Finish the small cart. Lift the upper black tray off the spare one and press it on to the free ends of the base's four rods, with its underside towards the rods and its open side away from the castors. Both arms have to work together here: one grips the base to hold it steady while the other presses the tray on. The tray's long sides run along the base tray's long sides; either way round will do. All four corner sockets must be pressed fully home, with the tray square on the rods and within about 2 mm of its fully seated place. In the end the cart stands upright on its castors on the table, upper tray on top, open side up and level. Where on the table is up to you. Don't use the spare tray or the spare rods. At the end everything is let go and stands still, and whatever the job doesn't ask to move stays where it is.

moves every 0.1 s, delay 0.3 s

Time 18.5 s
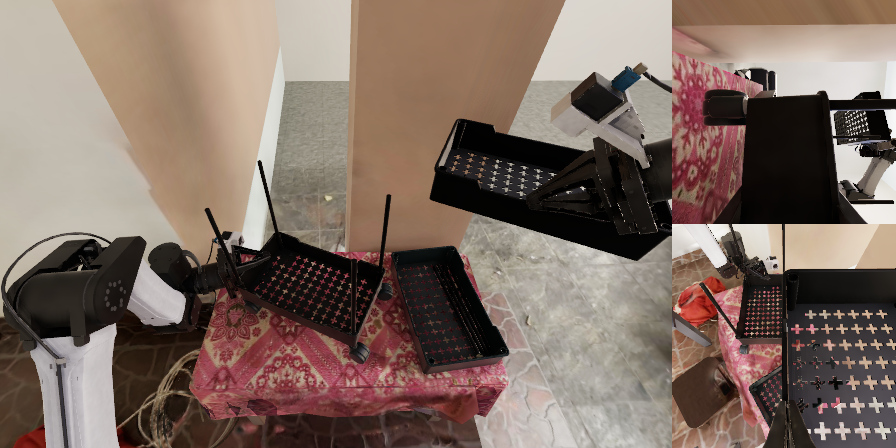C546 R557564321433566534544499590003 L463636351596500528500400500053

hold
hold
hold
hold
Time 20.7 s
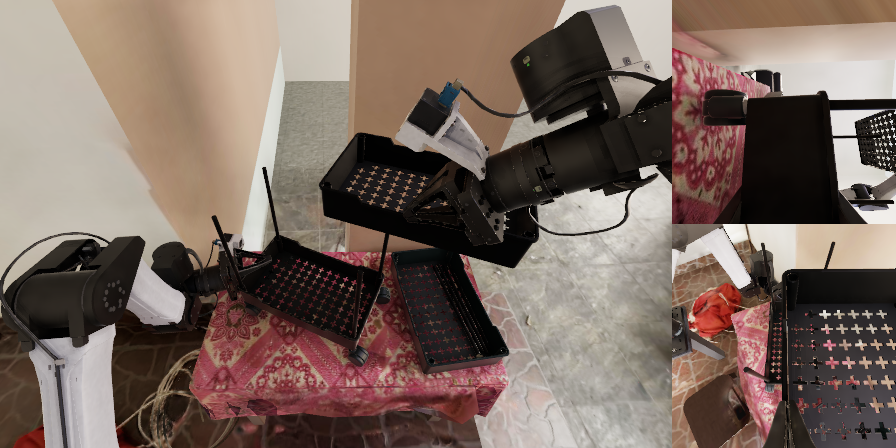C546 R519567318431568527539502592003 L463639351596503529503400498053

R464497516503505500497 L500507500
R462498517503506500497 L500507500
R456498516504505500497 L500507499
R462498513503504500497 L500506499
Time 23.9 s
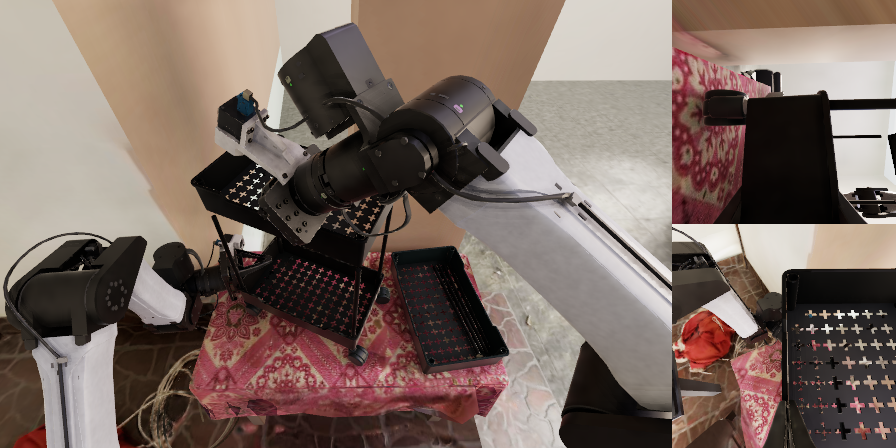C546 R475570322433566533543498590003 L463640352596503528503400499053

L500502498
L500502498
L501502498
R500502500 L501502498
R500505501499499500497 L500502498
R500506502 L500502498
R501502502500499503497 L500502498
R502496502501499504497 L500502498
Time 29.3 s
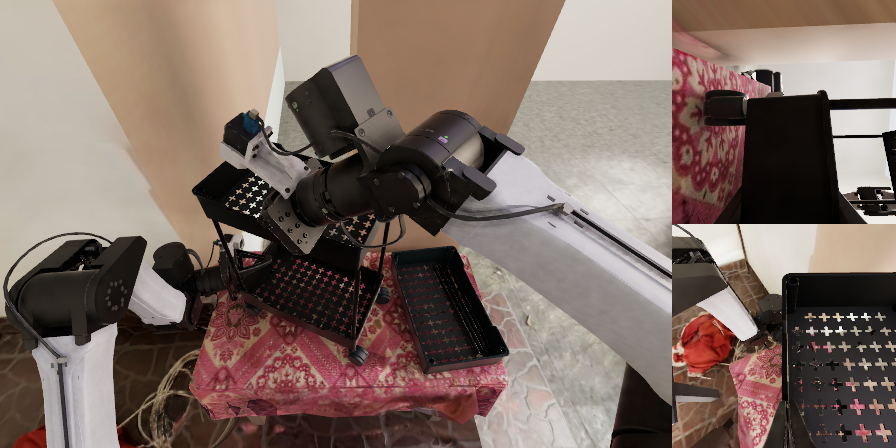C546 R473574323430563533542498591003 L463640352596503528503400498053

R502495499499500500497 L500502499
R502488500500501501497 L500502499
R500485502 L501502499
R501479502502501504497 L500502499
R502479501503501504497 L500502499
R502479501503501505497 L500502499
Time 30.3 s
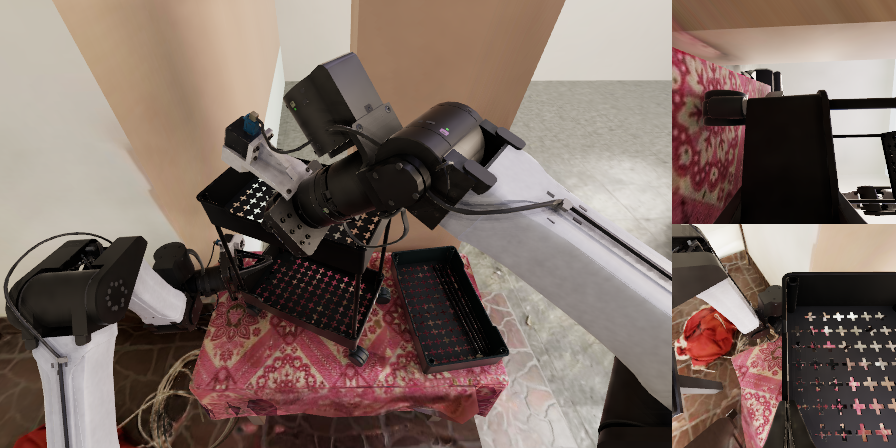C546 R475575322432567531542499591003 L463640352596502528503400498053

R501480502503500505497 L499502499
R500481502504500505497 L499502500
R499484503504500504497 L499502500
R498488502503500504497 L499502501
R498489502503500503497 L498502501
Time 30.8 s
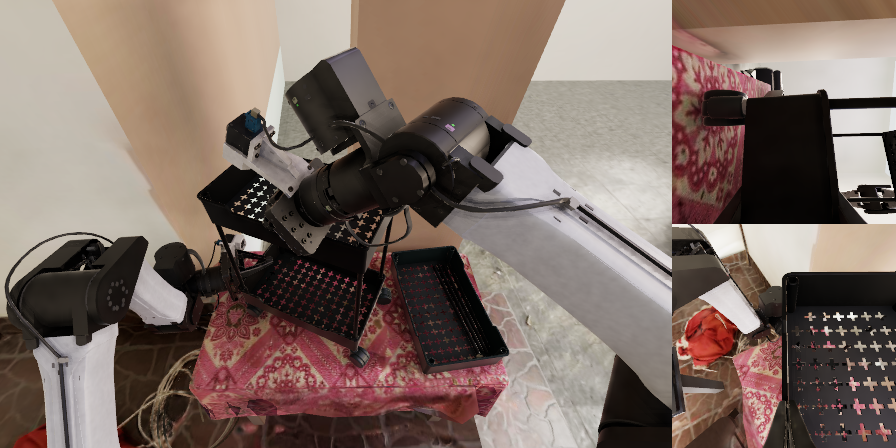C546 R475575321432567531542500591003 L464640351596502527503400498053

R498491502503500503497 L499502501
R497491501503500503497 L499502500
R497493501503500502497 L499502500
R498494500 L499502500
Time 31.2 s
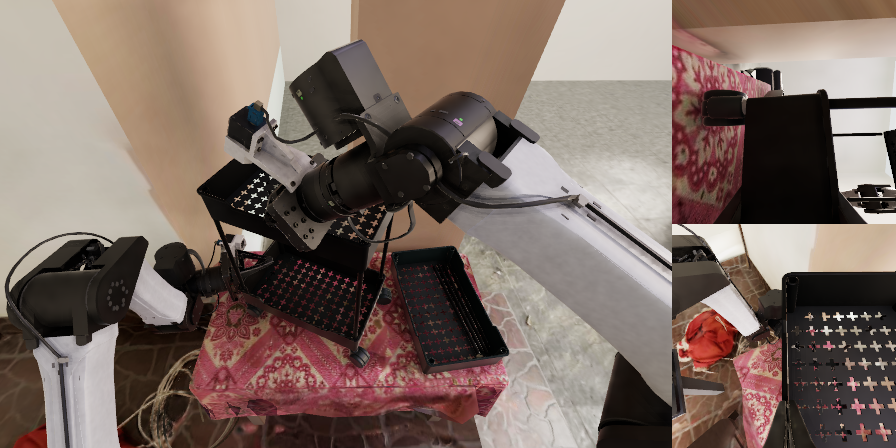C546 R476573322431565532542500591003 L464640351596502527503400498053

R499495499 L500502500
R500497499 L500502500
R500498500 L499502500
L499502500
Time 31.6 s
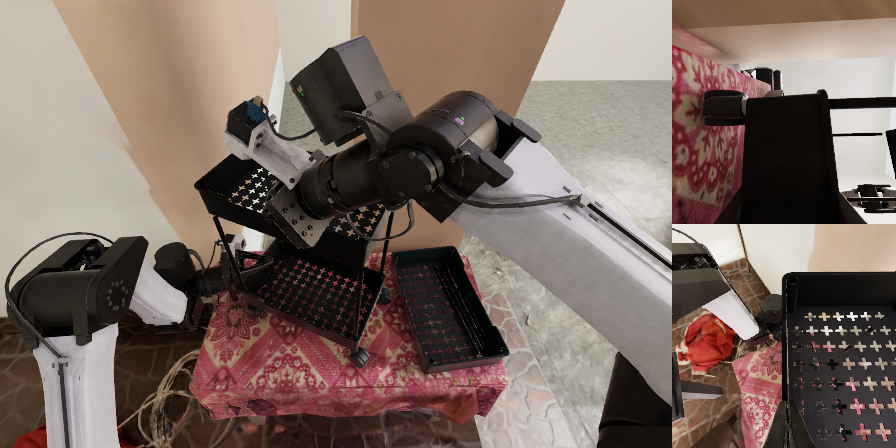C546 R475571322430564533542499591003 L464640351596502527503400498053

R500504500 L499502500
R500504500 L500502500
R500504500 L499502500
R500504500 L500502500
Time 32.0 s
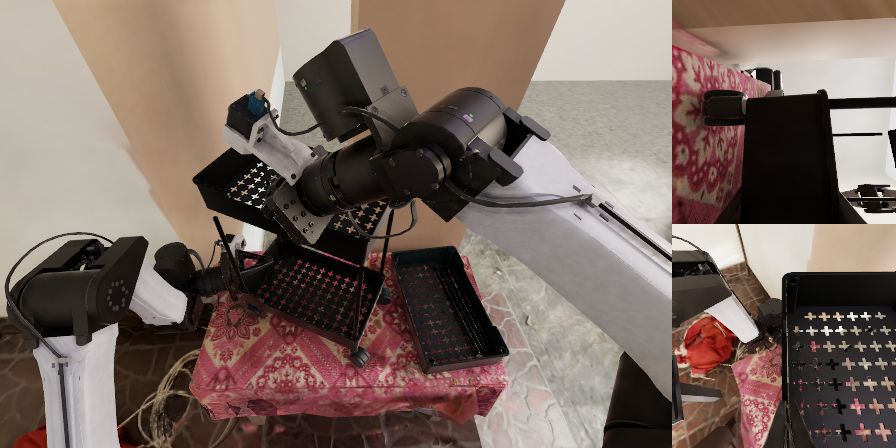C546 R475570322430562534542499591003 L464640351596502527503400498053

R499504500 L499502500
R499504500 L500502500
R500504500 L499502500
R500504500 L499502500
R499503500 L499502500
L500502500
L500502500
L500502500
R500502499 L499502500
R500505498 L499502500
R500507498 L499502500
R501506497 L500502500
R501497497 L500502500
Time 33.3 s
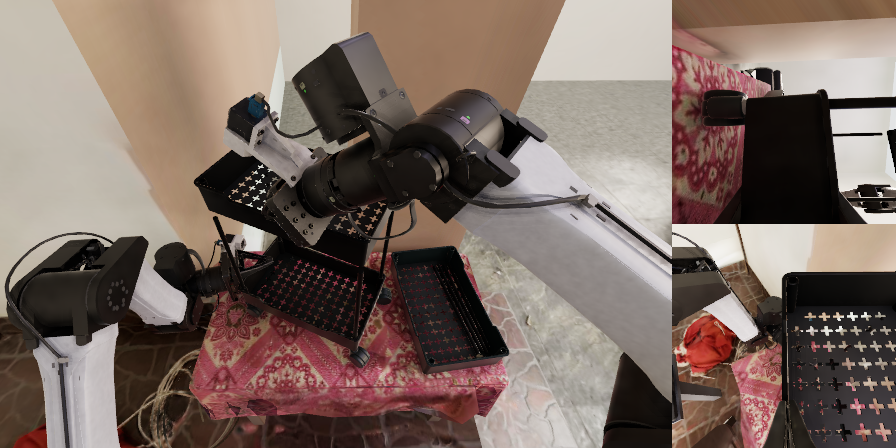C546 R475571322430563533542499591003 L464640351596502527503400498053

R501495496 L499502500
R501495497 L499502500
R500495497 L499502500
R500496497 L500502500
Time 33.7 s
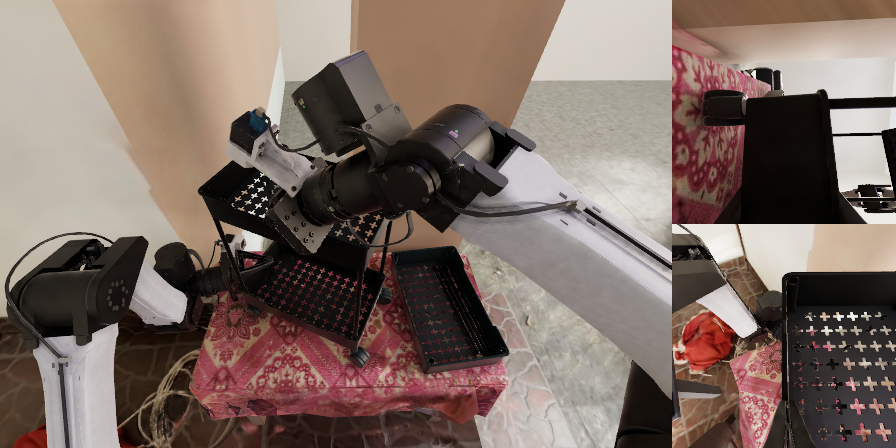C546 R476574322431564533542499591003 L464640351596502527503400498053

R500495497 L500502500
R500495497 L500502500
R500496498 L499502500
R500497499 L499502500
L499502500
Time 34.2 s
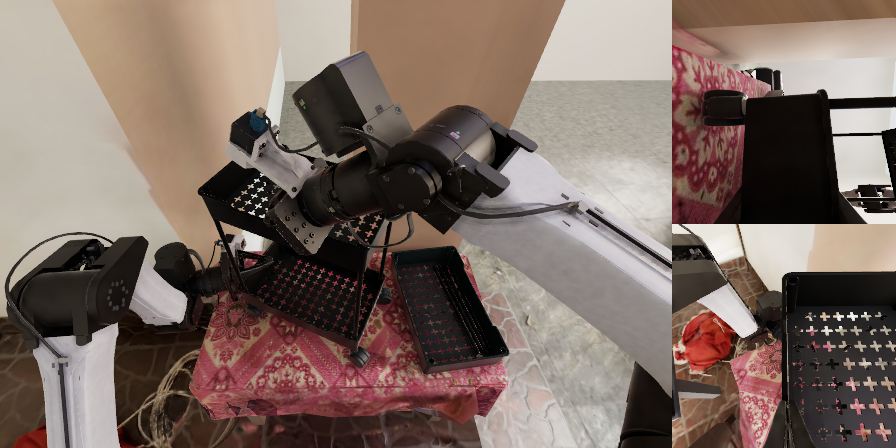C546 R476574322431564533542499591003 L464640351596502527503400498053

L499502500
L499502500
R500503500 L500502500
R500504500 L500502500
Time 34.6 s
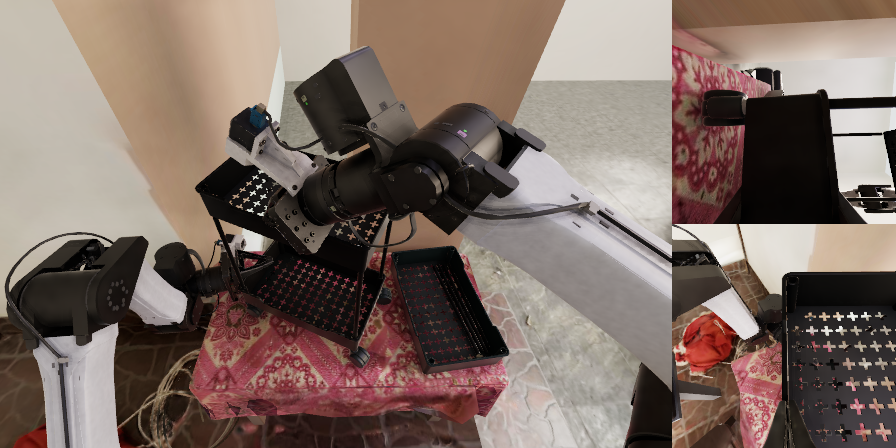C546 R476573322430563534542498591003 L464640351596502527503400498053

R500506500 L500502500
R500505500 L499502500
R500504500 L499502500
R500503500 L499502500
R500502500 L500502500
R500502500
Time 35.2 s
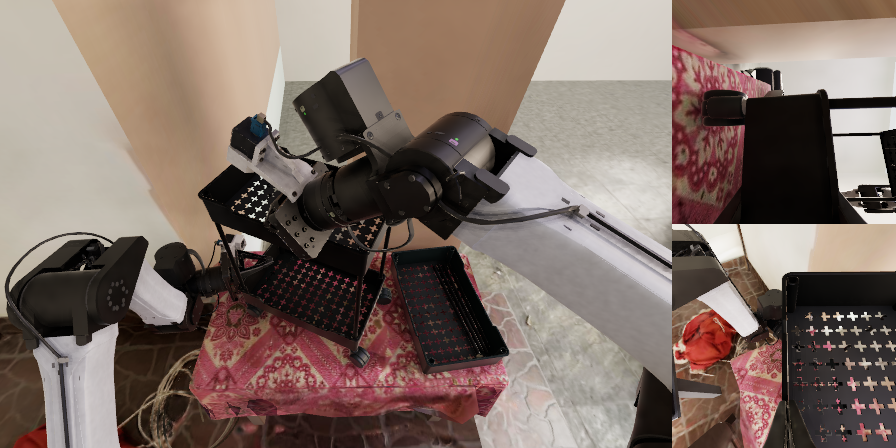C546 R476575322431564533542499591003 L464640351596502527503400498053

L500502500
L499502500
R500497500 L499502500
R500497500 L499502500
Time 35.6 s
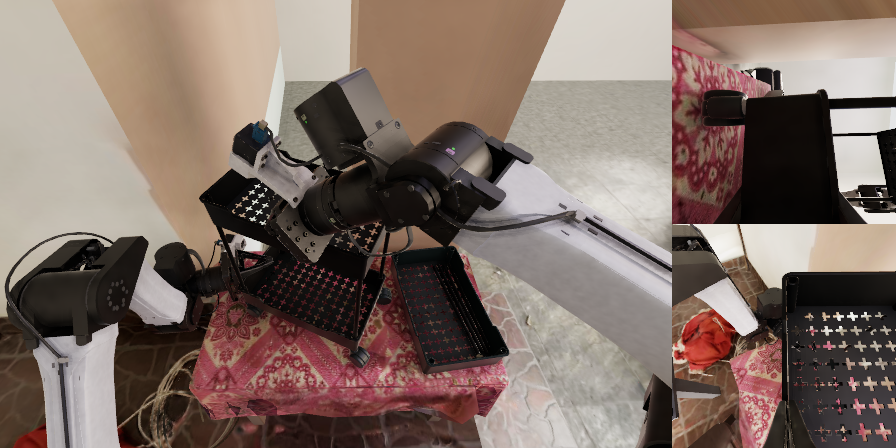C546 R476577321430564533542499591003 L464640351596502527503400498053

R500498500 L499502500
R500498500 L499502500
L500502500
L500502500
R500501500 L500502500
R500503500 L499502500
R500506500 L499502500
R500509500 L499502500
R499512500499500499497 L500502500
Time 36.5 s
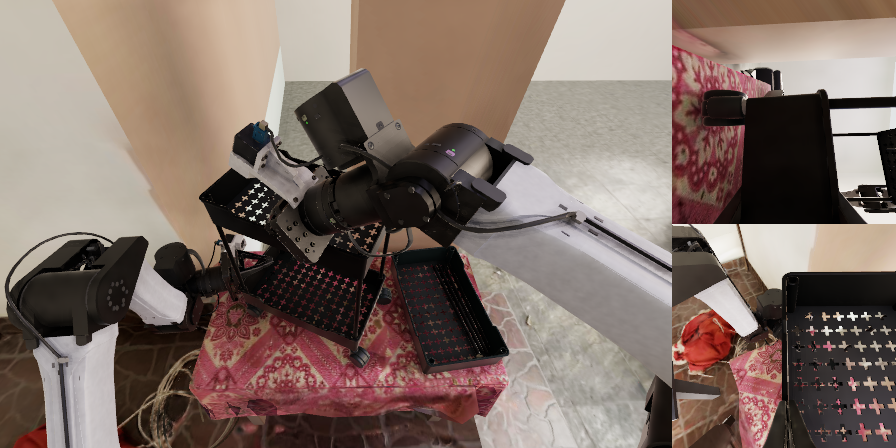C546 R476577322430563533542499591003 L464640351596502527503400498053

R500514501 L500502500
R500515501498500497497 L499502500
R500515501498500497497 L499502500
R500514501498500496497 L499502500
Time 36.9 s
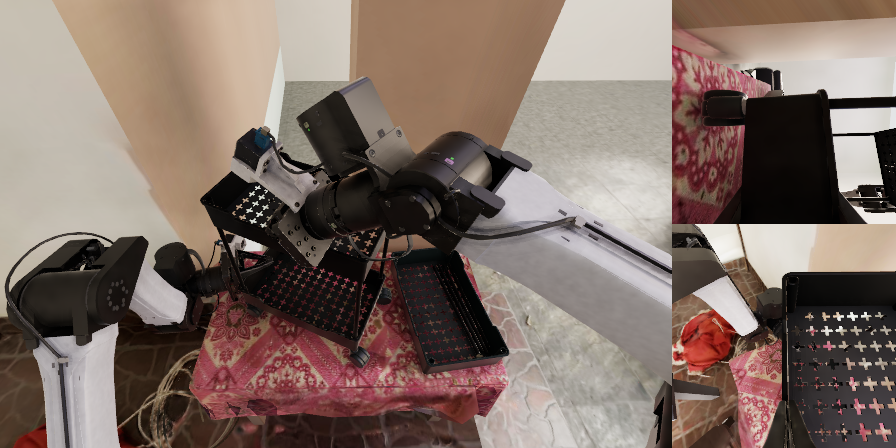C546 R476579321430563534542499591003 L464640351596502527503400498053

R500513501498500497497 L500502500
R500511501498500497497 L500502500
R500506501499500498497 L499502500
R500502500499500499497 L499502500
L499502500
R500502500 L500502500
R500502500 L500502500
R500502500 L499502500
R500502501 L499502500
R500502501 L499502500
R500502500 L500502500
R500504501 L500502500
R500506501 L499502500
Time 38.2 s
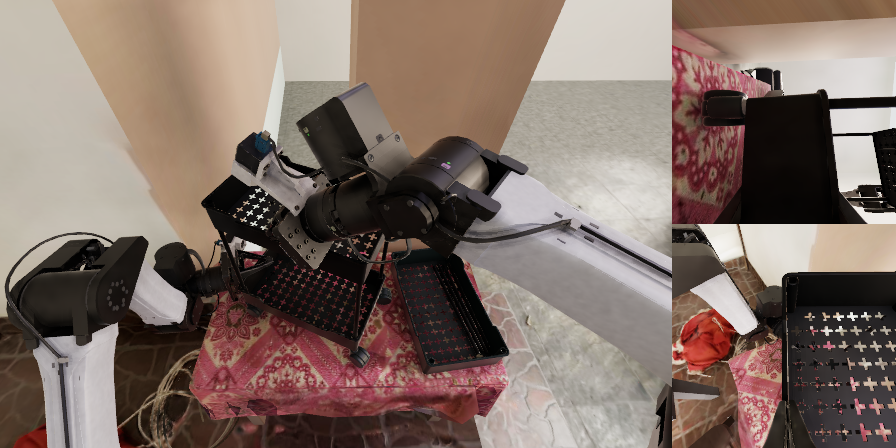C546 R476579321430563533542499591003 L464640351596502527503400498053

R500507501 L499502500
R500507501 L499502500
R500507501 L500502500
R500506501 L500502500
R500506501 L500502500
R500506501 L499502500
R500505501 L499502500
R500503500 L499502500
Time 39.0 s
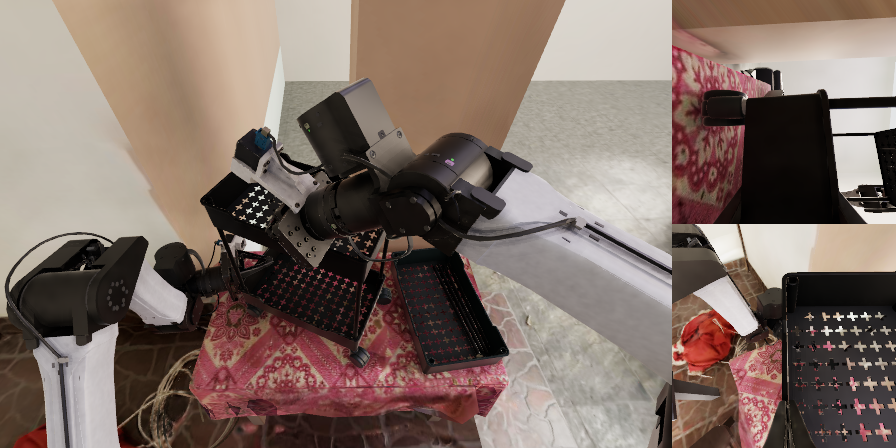C546 R476578321430563534542499591003 L464640351596502527503400498053

L500502500
L499502500
R500501501500500500514 L499502500
R500501501500500500506 L499502500
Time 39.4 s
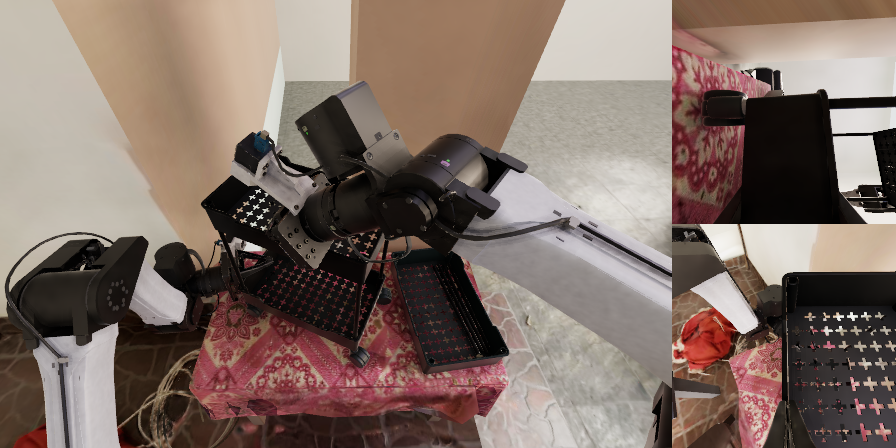C546 R476579321430564533542499591003 L464640351596502527503400497053

R500500500500500500519 L500502500
R500500500500500500512 L500502500
R503495498500500500521
R507490497500500500513
R514481493500500500512 L499501500499499500514
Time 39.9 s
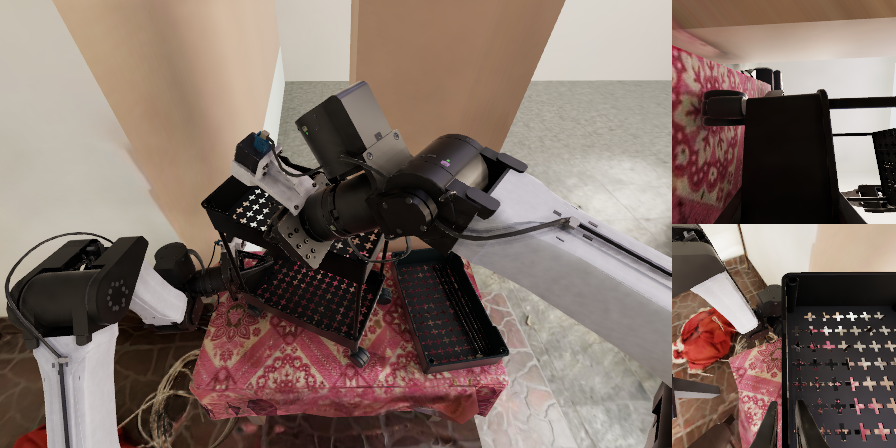C546 R476579321430564533542499591019 L464640351596502527503400497053

R521473489500500500506 L499500500
R531469484500500500506 L494499499498499500521
R540466480 L490495500496499499509
R535470481 L490493501495499499505
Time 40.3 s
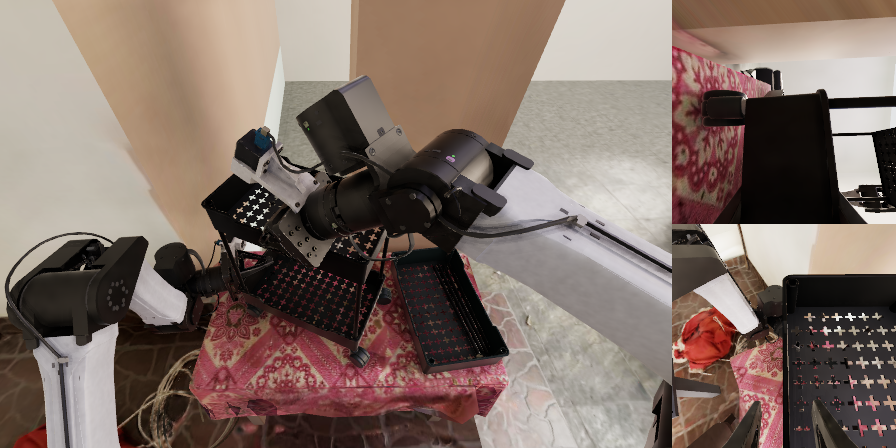C546 R476578321431564533542499591039 L464641351596503527504400496059

R537476478 L479492498494499499500
R536488477 L471492496493498498500
R530498480498497498500 L472492496492498498500
R521498485498497498500 L475485495491497498500
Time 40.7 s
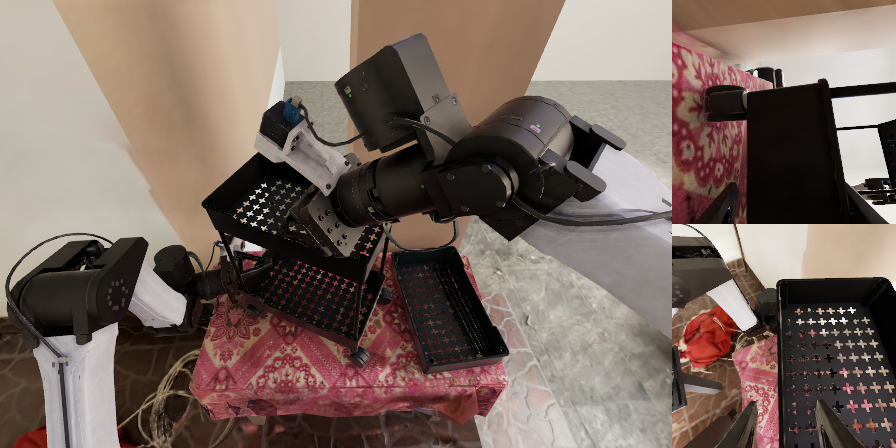C546 R484569318431563535544498590043 L464641350596503526505400492072

R511498489499497499500 L481480495491497498500
R507501491499497499500 L483476495492496497500
R506500492 L484472498494496497500
R506499492 L487473499495497497500
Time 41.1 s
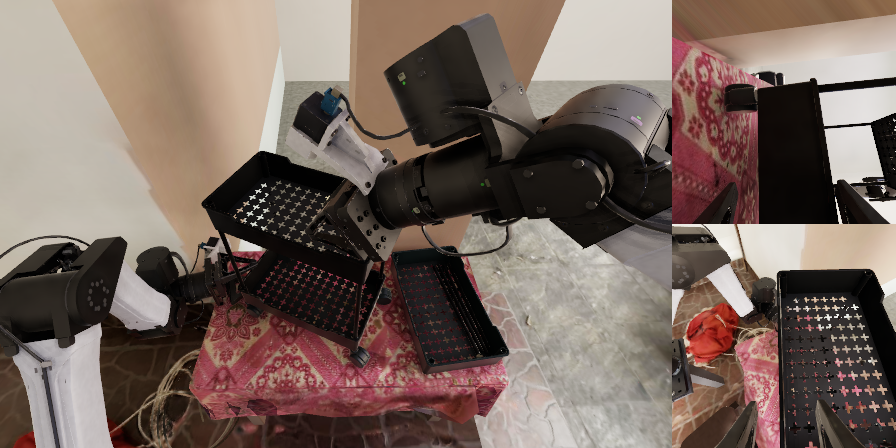C546 R493566314431563535544499590043 L455641348595503530506400493073

R506499493 L489472501496498498500
R506498493 L491471501496498498500
R506498494 L491472501496498498500
R504498495 L492475500496498497500
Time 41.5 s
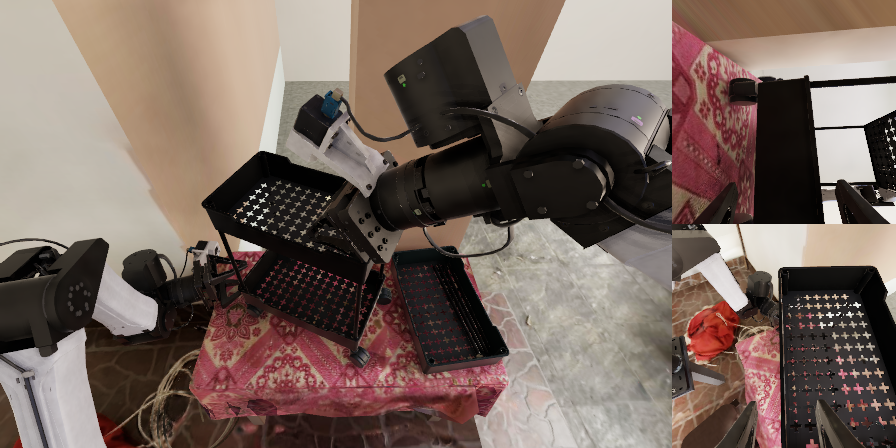C546 R493566314431564534544499590043 L451639347594504534506400495073

R502500497 L491477500495497497500
L492477500495497497500
R499502501 L494477502496498497500
L495477504496499498500
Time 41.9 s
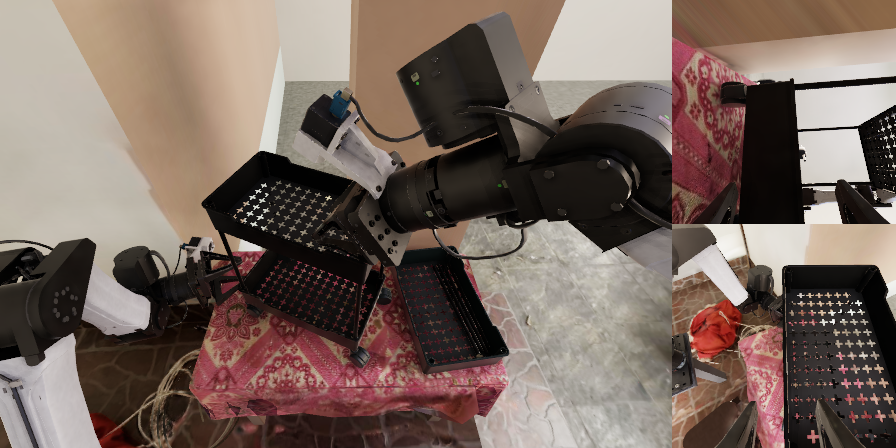C546 R495565312430563533542499591043 L450636346593504535506400495073

L496479504496499498500
L496480504496499498500
L496480504497499498500
L496481504497499498500
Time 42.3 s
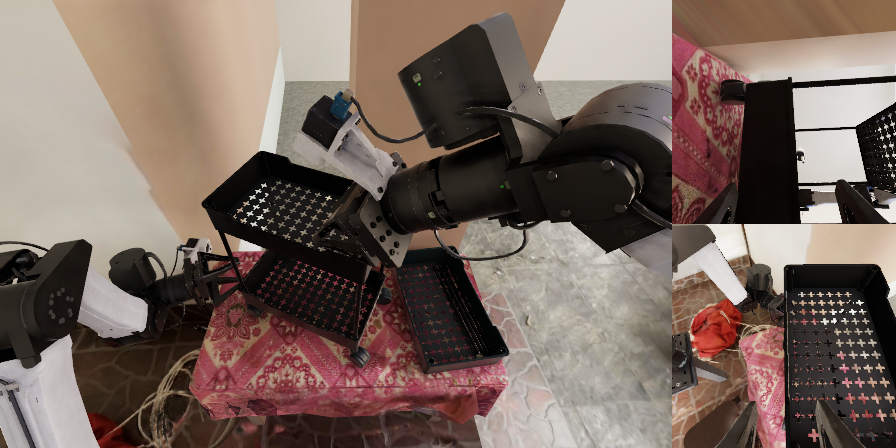C546 R495565312430564533542499591043 L449635346593504536506400496073

L496483504496499498500
L497489503496499498500
L498496503496500498500
L499500501496500498500
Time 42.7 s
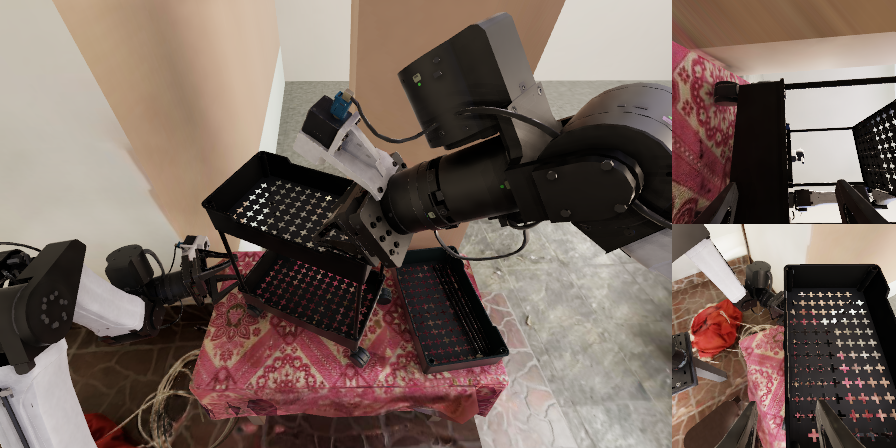C546 R495565312430564533542499591043 L448632346593503537506400495073

hold
L500502500
L501502500
hold
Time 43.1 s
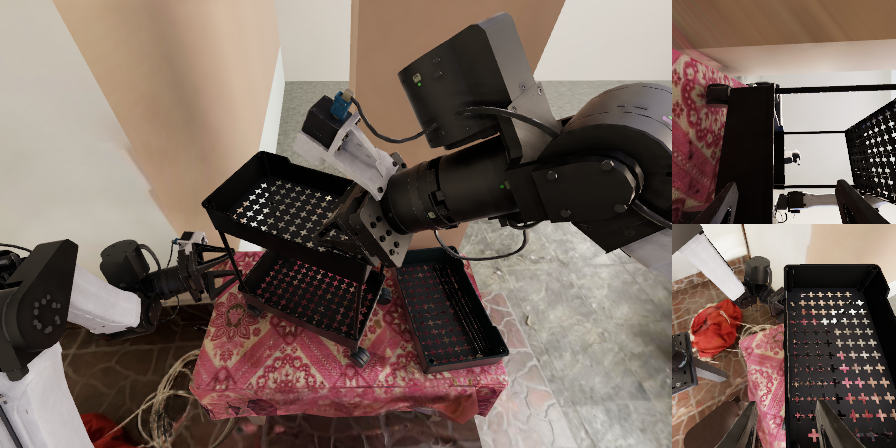C546 R495565312430564533542499591043 L448630347593503537504400499073

L501502500
L500503500
L501503500
L501504499
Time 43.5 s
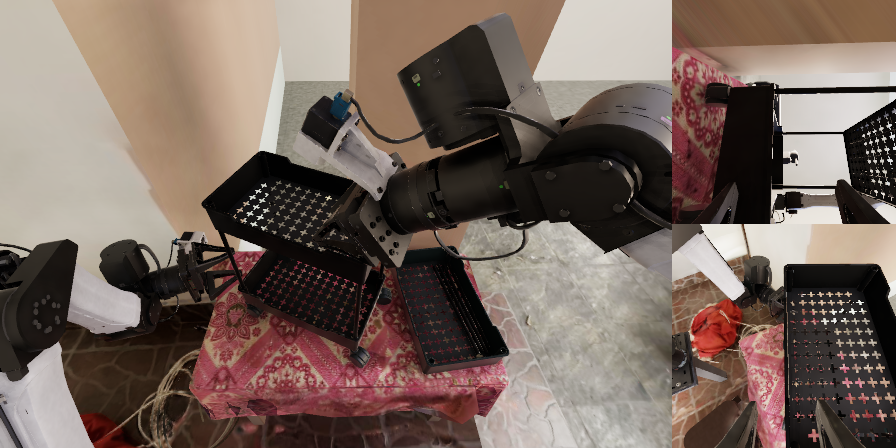C546 R495566312430564533542499591043 L448630347593503537503400500073

L501503499
L500502499
hold
hold
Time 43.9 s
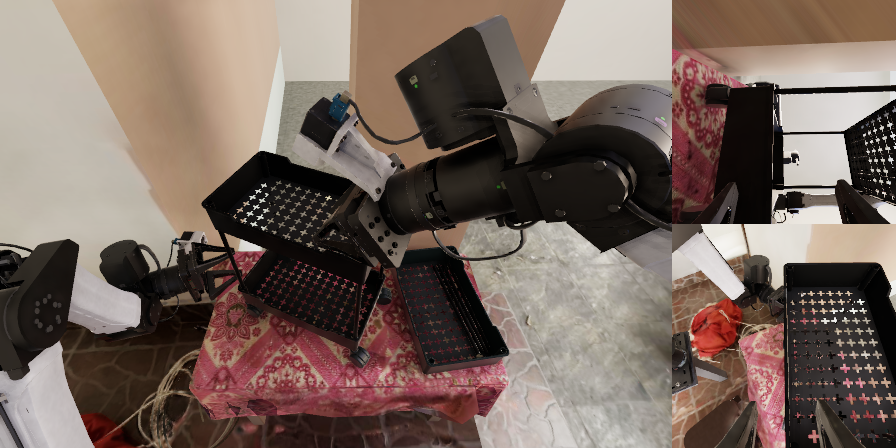C546 R495566312430564533542499591043 L448630347593503537504400499073

hold
hold
hold
hold
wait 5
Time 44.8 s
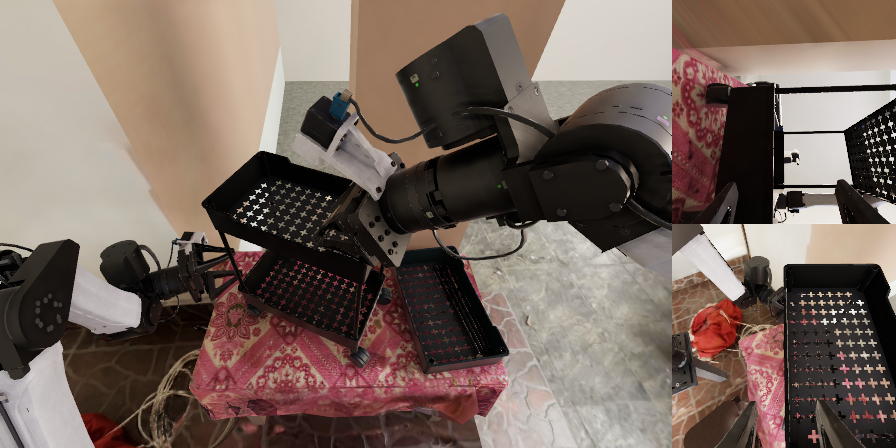C546 R495566312430564533542499591043 L448630347593503537504400499073

hold
hold
hold
hold
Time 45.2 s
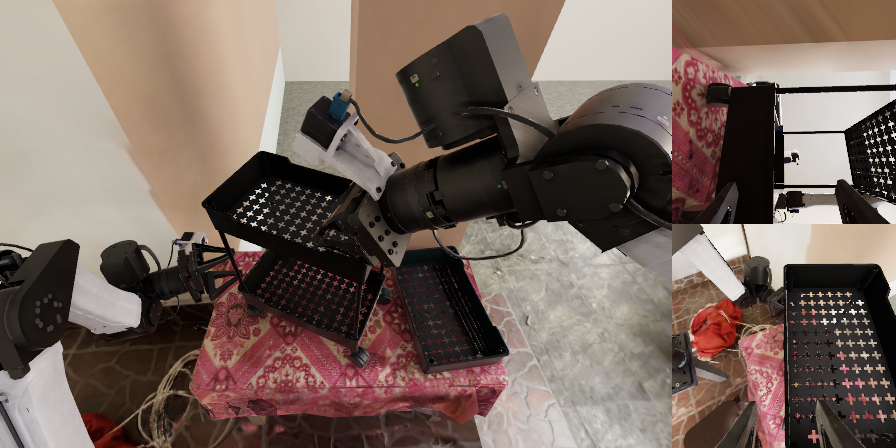C546 R495566312430564533542499591043 L448630347593503537504400499073

done
